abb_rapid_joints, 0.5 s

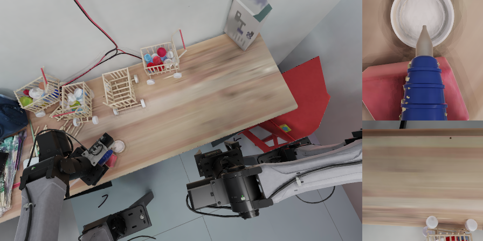R joints 84 89 69 -72 33 -93, 114 -60 148, 53 -9 -85, 7 100 -7, 75. L joints 2 76 42 -51 9 61, 212 296 57, 8 -14 -99, -86 -50 1, 62. Camera 104 45 760, 20 -8 -98, -36 -93 0
T_ROB_R: MoveAbsJ [84.0,89.3,69.3,-71.7,32.8,-92.6], vmax, fine, tool0;
T_ROB_R: g_MoveTo 75.2;
T_ROB_L: MoveAbsJ [2.0,75.8,42.2,-51.3,9.3,61.3], vmax, fine, tool0;
T_ROB_L: g_MoveTo 62.4;

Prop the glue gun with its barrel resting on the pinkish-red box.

T_ROB_R: g_MoveTo 76.4;
T_ROB_L: MoveAbsJ [2.0,74.4,45.1,-55.9,9.3,61.4], vmax, fine, tool0;
T_ROB_L: g_MoveTo 69.8;
